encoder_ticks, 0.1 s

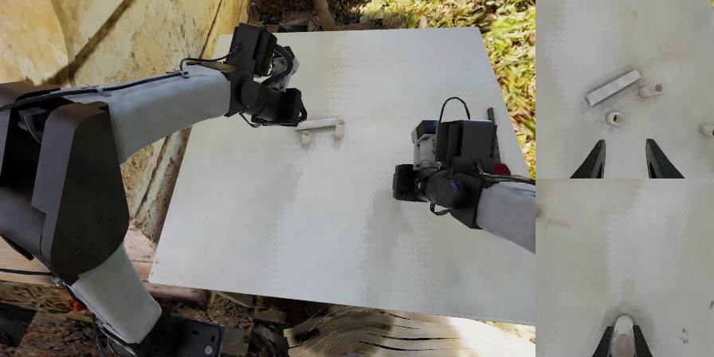R joints 4 92 44 -8 -2 1, 374 -196 40, 56 7 -83, 9 -100 -3, 19. L joints -15 109 80 -23 19 -12, 463 50 114, 48 -46 -75, -27 -89 37, 37. Camera 58 3 553, 47 16 -87, 18 -98 -8
2097,3094,2553,1958,2026,2054,19,1876,3292,2958,1790,2259,1914,37

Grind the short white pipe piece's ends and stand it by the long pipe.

2066,3054,2606,1866,1883,2090,5,1906,3244,2903,1840,2370,1838,37
